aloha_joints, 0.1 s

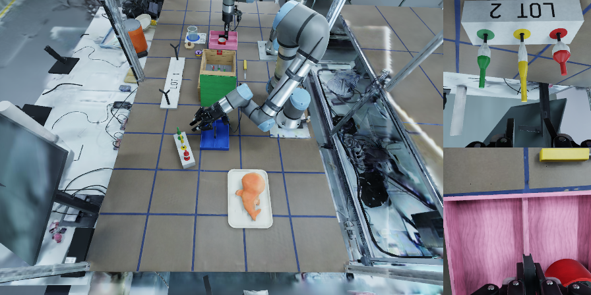R joints 86 -100 123 -115 -90 -182, 406 -265 179, 0 0 -100, 4 100 0, 11. L joints -51 -102 -135 27 75 -171, 576 578 224, 81 32 -49, -37 93 0, 33. Camera 455 1131 1014, -2 -48 -87, -100 -1 3
[-0.888, -1.786, -2.353, 0.473, 1.310, -2.976, 0.39, 1.507, -1.741, 2.140, -2.009, -1.567, -3.169, 0.13]

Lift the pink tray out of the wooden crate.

[-0.888, -1.786, -2.353, 0.473, 1.310, -2.976, 0.38, 1.452, -1.745, 2.184, -2.049, -1.565, -3.222, 0.00]
